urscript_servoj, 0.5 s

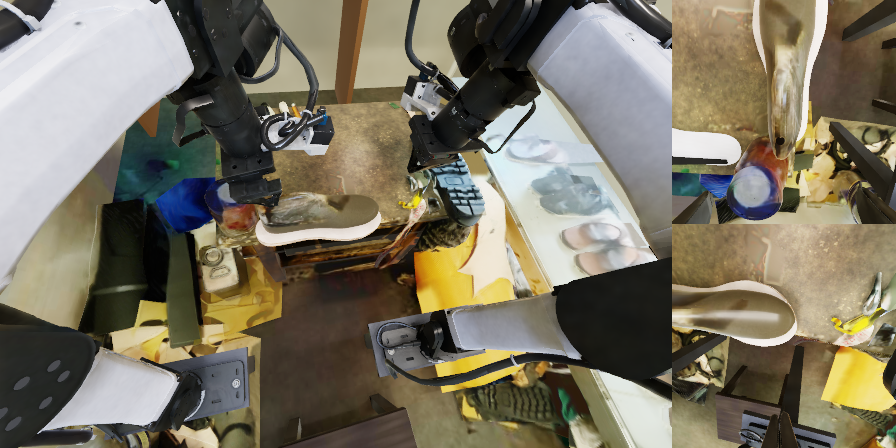R joints -2 89 89 -85 -10 -9, 283 -206 209, 9 18 -98, 15 -97 -17, 0. L joints -29 103 103 -85 9 59, 294 41 208, 3 -18 -98, -100 -4 -3, 90. Camera 43 6 557, 39 -15 -91, -18 -98 9
servoj([-0.0332, 1.5601, 1.5555, -1.4829, -0.1815, -0.1565]) # right
rq_move(255) # right
servoj([-0.5068, 1.7903, 1.8062, -1.4782, 0.1535, 1.0226]) # left
rq_move(4) # left

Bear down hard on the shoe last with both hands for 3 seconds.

halt
